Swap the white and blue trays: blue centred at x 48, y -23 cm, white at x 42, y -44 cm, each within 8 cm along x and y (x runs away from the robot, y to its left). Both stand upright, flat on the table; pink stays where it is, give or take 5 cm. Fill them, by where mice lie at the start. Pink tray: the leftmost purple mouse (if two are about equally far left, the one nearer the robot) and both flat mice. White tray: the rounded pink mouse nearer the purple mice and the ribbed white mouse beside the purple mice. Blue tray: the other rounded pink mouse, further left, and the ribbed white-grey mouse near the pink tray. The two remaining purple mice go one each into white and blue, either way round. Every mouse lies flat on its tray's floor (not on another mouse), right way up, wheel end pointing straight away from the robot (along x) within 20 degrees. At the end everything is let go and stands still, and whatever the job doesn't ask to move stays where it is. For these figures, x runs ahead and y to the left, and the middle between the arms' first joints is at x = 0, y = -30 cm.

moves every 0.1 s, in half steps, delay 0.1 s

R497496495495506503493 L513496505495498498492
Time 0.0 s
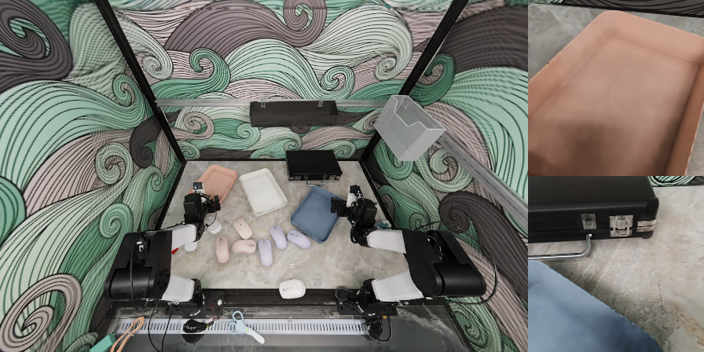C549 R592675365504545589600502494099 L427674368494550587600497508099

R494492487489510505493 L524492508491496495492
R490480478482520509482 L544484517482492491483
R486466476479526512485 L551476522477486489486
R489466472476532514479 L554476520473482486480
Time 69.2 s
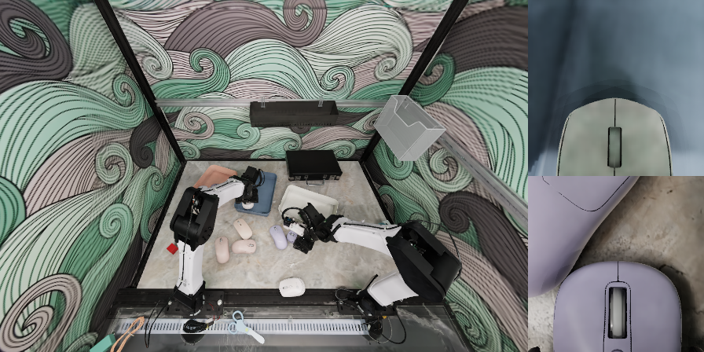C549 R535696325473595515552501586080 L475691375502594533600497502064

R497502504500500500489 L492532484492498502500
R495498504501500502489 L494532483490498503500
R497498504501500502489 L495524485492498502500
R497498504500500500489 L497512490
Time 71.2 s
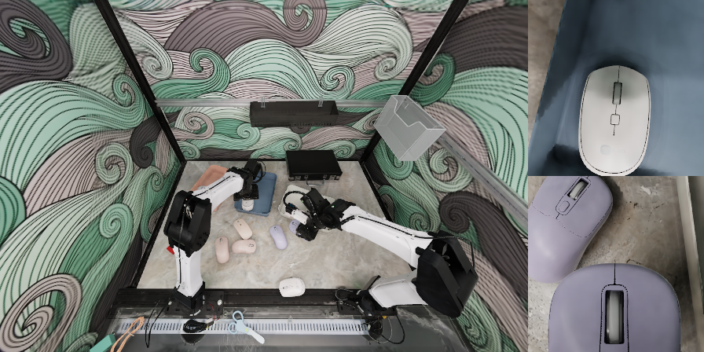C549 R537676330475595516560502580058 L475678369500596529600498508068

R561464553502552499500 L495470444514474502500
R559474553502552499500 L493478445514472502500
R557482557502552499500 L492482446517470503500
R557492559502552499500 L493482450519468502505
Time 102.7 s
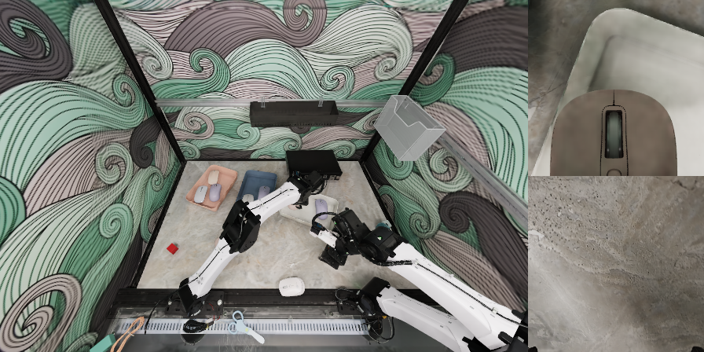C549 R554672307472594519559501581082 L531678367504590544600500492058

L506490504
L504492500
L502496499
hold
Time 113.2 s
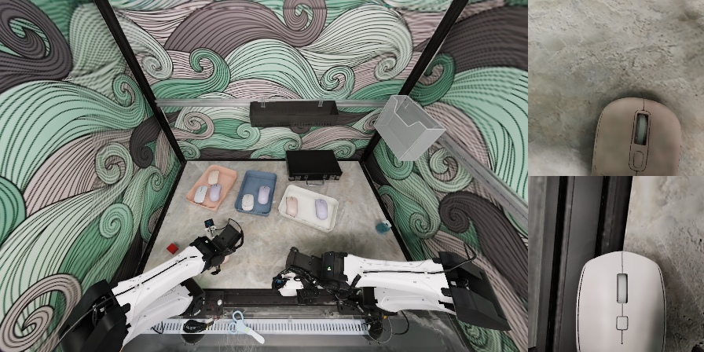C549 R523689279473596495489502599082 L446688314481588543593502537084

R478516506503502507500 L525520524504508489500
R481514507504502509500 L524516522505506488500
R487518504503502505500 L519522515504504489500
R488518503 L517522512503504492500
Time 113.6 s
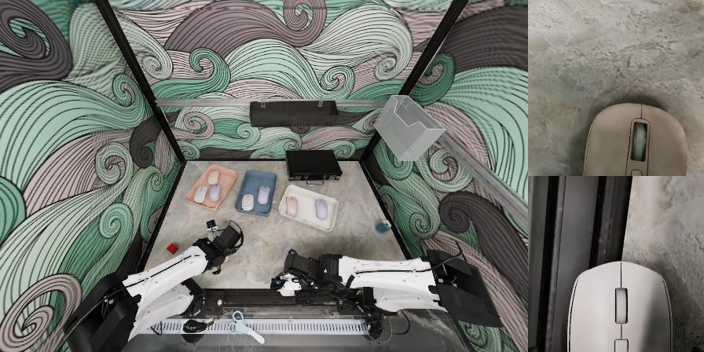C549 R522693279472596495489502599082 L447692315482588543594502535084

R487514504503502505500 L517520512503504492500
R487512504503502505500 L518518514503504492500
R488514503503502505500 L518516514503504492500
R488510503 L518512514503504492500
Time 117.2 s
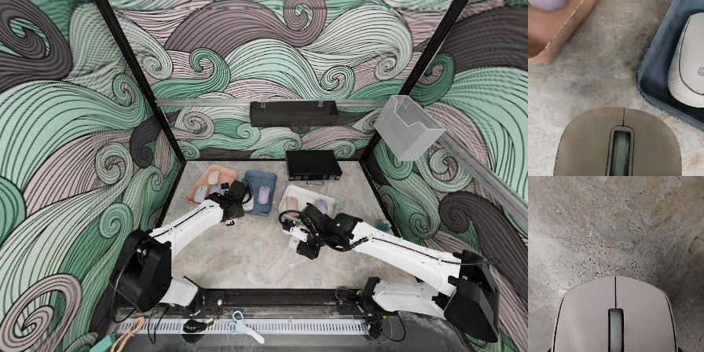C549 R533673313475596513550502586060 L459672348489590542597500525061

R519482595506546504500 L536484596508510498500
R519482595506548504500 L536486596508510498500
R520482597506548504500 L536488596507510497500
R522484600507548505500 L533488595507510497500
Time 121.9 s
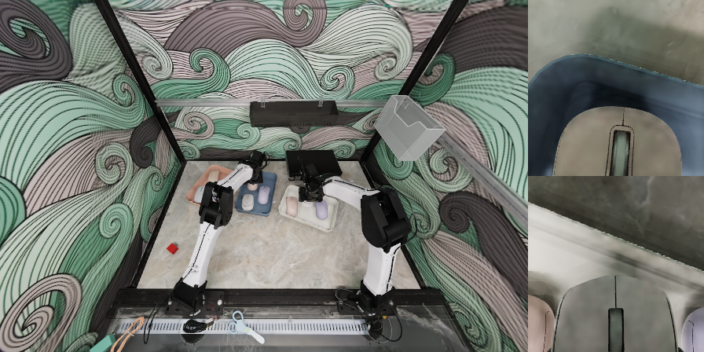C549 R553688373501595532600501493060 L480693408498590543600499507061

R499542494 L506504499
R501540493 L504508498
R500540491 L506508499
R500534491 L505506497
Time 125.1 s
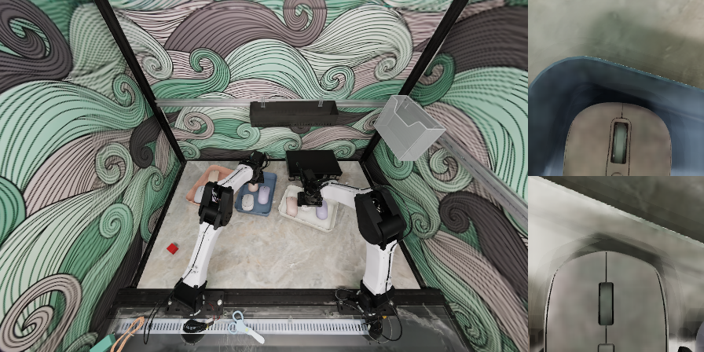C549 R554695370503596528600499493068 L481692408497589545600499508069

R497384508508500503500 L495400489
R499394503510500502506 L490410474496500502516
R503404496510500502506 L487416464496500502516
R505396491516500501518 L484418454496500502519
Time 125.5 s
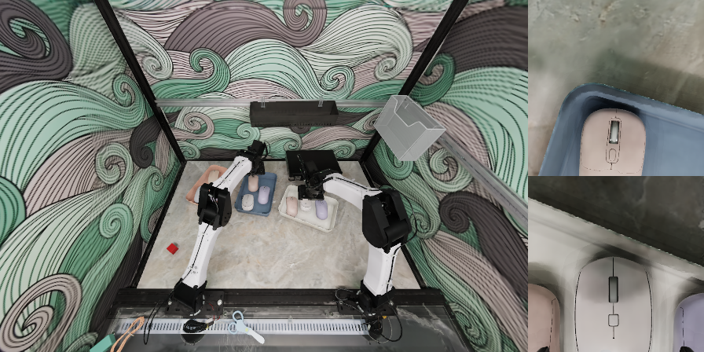C549 R553684372503596529600499493070 L481676409499588548600497508076

R505382491523500502514 L484416452500500500511
R506368486530500501518 L484422448501500502509
R508366480531500500512 L483436446
R514376473529500499507 L483446446
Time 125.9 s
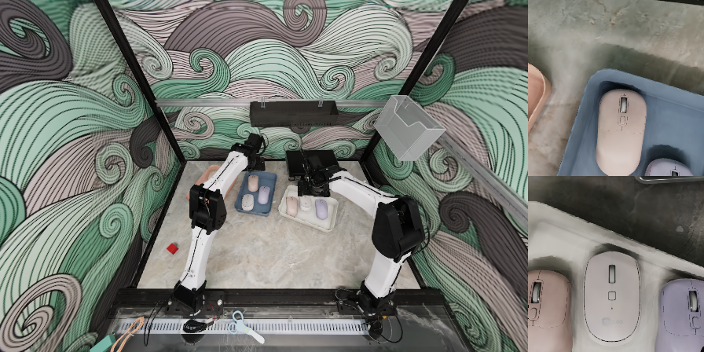C549 R554669370502593537600500494095 L479660402499587549600497508097

R517386467526502499500 L483450446499500503500
R517420476520502499500 L485470460
R513450485513502498500 L491484478
R510472493506502499500 L497498495
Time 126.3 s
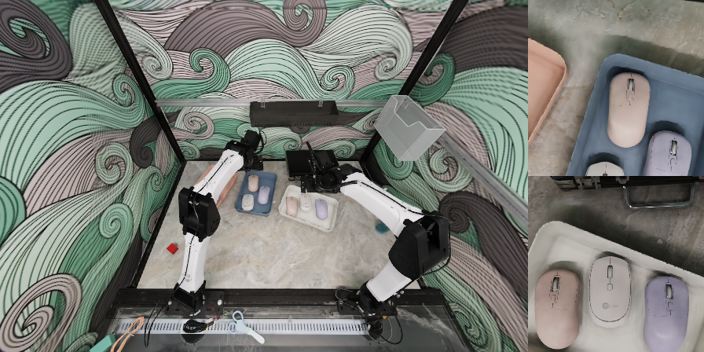C549 R555655366502588547600500494098 L476652395499587550600497508097

R506482495 L498510496
R505482496 L498512496
R504480498 L498512496
R504480498 L499510498
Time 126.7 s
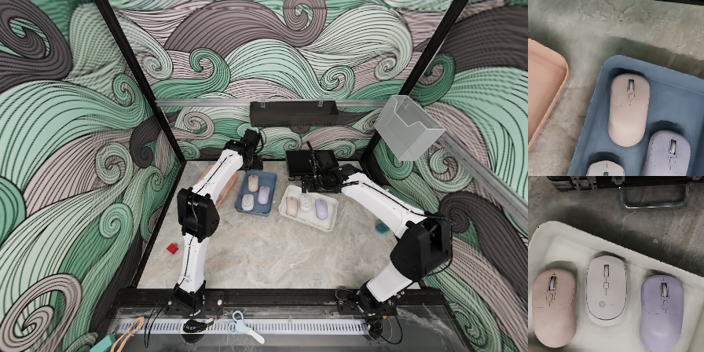C549 R555655366503588547600500494098 L476651395498587550600498508097

R502480499 L499506498
R502482499 L500504500
R500488500 L501504502
R498496501
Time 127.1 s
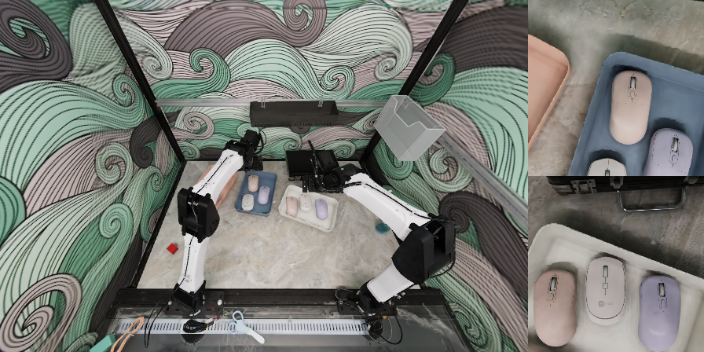C549 R556653365503587548600500493098 L476652394498587549600498508097

hold
hold
hold
hold
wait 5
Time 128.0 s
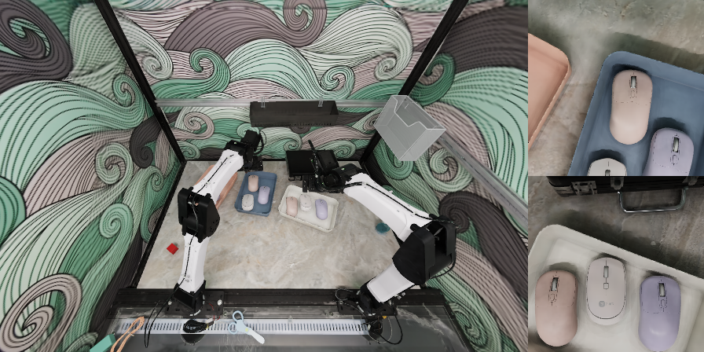C549 R556652365503587549600500493098 L476652394498587549600498508097

hold
hold
hold
hold
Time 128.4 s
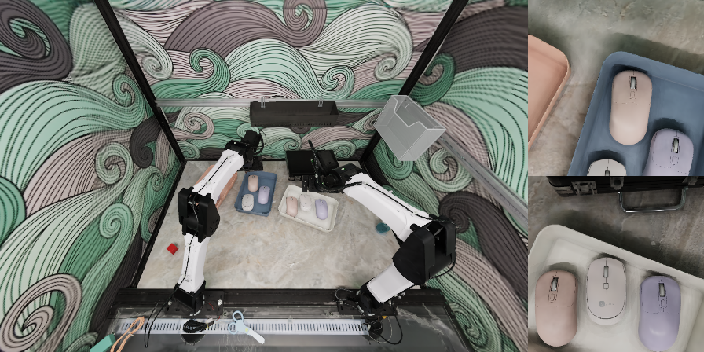C549 R556652365503587549600500493098 L476652394498587549600498508097

hold
hold
hold
hold
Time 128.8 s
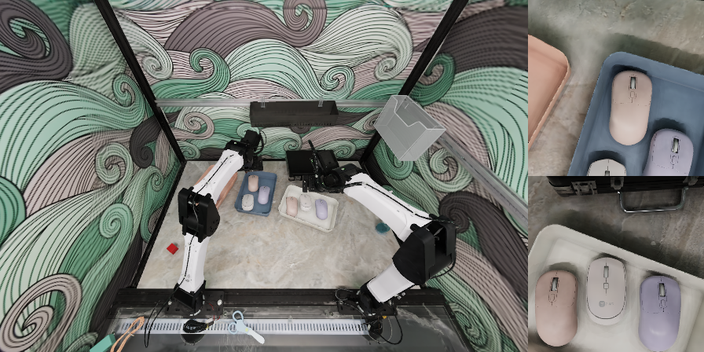C549 R556652365503587549600500493098 L476652394498587549600498508097

hold
hold
hold
hold
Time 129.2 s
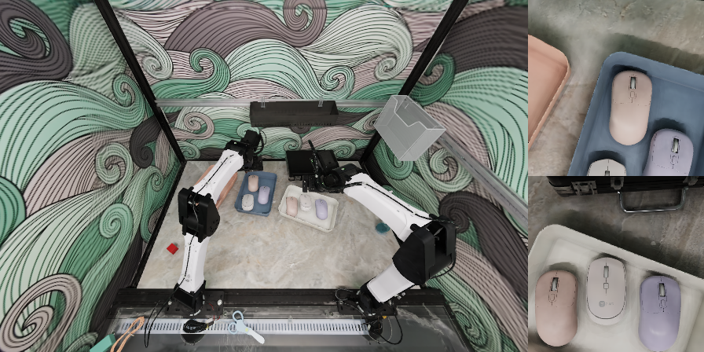C549 R556652365503587549600500493098 L476652394498587549600498508097

hold
hold
hold
hold
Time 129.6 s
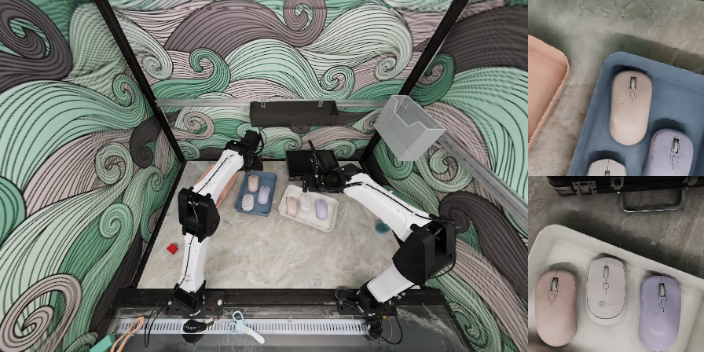C549 R556652365503587549600500493098 L476652394498587549600498508097

done
